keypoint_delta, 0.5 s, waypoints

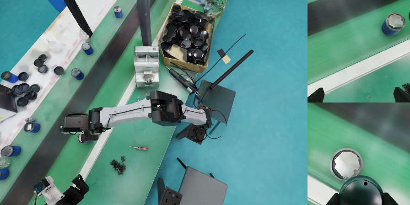R -326 702 92, -50 86 -4, -6 1 100, 57. L -342 640 -130, -37 82 44, 75 -1 66, 93. Camera 778, -2 95 32, 100 2 0

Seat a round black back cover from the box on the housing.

R491499491501498501497498492 L499500500505500502497500497
